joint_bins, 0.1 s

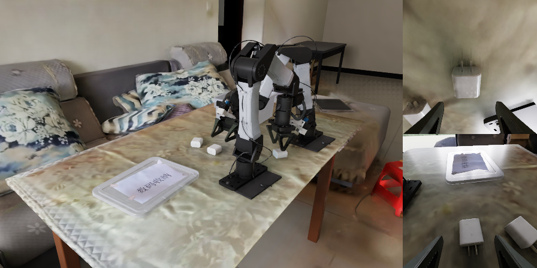R joints 45 102 36 31 -40 -23, 205 127 62, 0 90 -44, 100 0 -1, 72. L joints -90 83 50 -59 0 32, -1 13 57, 0 4 -100, -85 53 2, 71. Camera -533 988 553, 64 -66 -39, -71 -70 0

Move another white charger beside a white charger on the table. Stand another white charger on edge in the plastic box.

129 131 128 132 129 128 199 128 128 128 128 128 128 200
